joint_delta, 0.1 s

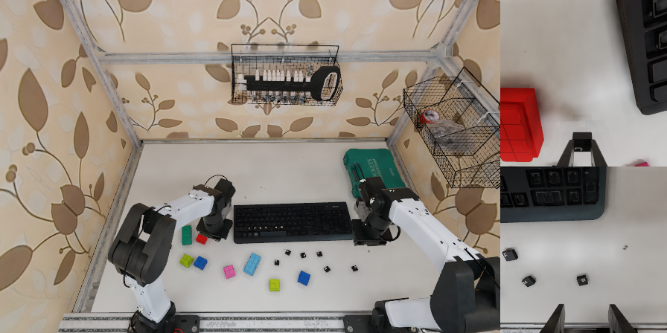R joints 6 80 57 -67 0 7, 220 -284 103, -1 1 -100, -1 -100 -1, 36. L joints -26 102 63 -51 0 -8, 269 174 37, -2 0 -100, -31 -95 0, 14. Camera -123 52 905, 63 1 -78, 0 -100 -1

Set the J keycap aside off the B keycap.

R500500500500500500501 L489526491531497509486
